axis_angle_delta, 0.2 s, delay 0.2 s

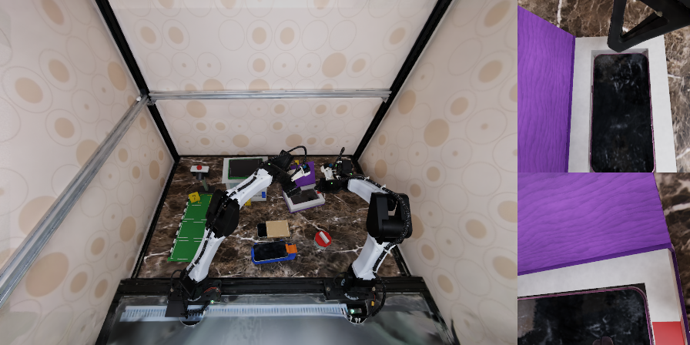R 442 -245 85, 44 44 -79, 11 -89 -44, 0. L 414 -121 149, 23 -61 -76, -96 -27 -8, 94. Camera -130 60 887, 64 -1 -76, -1 -100 0

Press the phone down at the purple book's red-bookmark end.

right position: 0.0 0.0 0.0
left position: -0.9 1.0 -3.4; rotation: 0.53 0.85 -0.04 6.5; gripper: 9.4
